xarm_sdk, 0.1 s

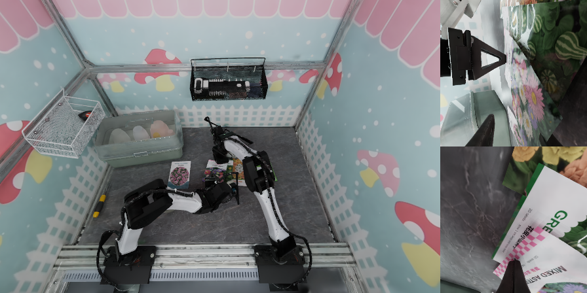R 465 -49 21, 14 22 -97, -95 -26 -20, 0. L 335 -25 55, 90 2 -43, -43 -1 -90, 41. Camera -119 -58 889, 62 -1 -78, -1 -100 0
right.set_servo_cartesian([464.9, -49.3, 20.5, -168.5, 9.8, -72.6])
right.set_gripper_position(0)
left.set_servo_cartesian([334.7, -25.0, 54.5, -115.8, 0.0, -88.6])
left.set_gripper_position(365)

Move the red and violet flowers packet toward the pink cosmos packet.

right.set_servo_cartesian([457.7, -53.1, 19.6, -170.7, 9.4, -73.0])
left.set_servo_cartesian([346.2, -26.9, 52.9, -116.8, 1.1, -90.1])
left.set_gripper_position(160)
